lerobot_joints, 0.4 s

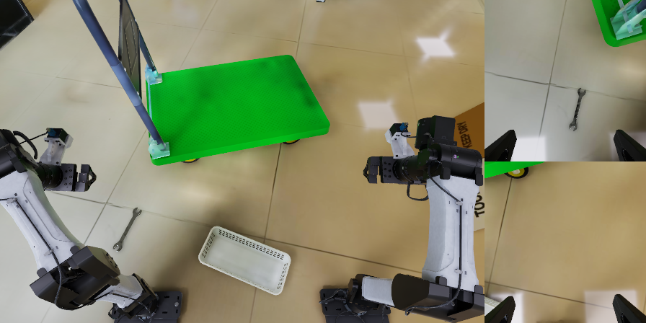R joints -14 78 97 -83 -7 -11, 280 -358 307, 45 1 -89, -3 -100 -3, 95. L joints 41 87 105 -85 20 40, 275 472 306, 49 -2 -87, -5 -100 -1, 95. Camera -98 38 931, 56 -2 -83, -2 -100 1
{"right_j1.pos": -13.8, "right_j2.pos": 77.7, "right_j3.pos": 97.0, "right_j4.pos": -83.2, "right_j5.pos": -6.9, "right_j6.pos": -10.7, "right_grip.pos": 100, "left_j1.pos": 41.0, "left_j2.pos": 87.3, "left_j3.pos": 104.7, "left_j4.pos": -84.9, "left_j5.pos": 19.8, "left_j6.pos": 39.7, "left_grip.pos": 100}

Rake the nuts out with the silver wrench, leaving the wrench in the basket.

{"right_j1.pos": -13.8, "right_j2.pos": 77.7, "right_j3.pos": 97.0, "right_j4.pos": -83.2, "right_j5.pos": -6.9, "right_j6.pos": -10.7, "right_grip.pos": 100, "left_j1.pos": 53.9, "left_j2.pos": 72.7, "left_j3.pos": 70.6, "left_j4.pos": -64.5, "left_j5.pos": 36.4, "left_j6.pos": 60.1, "left_grip.pos": 87}
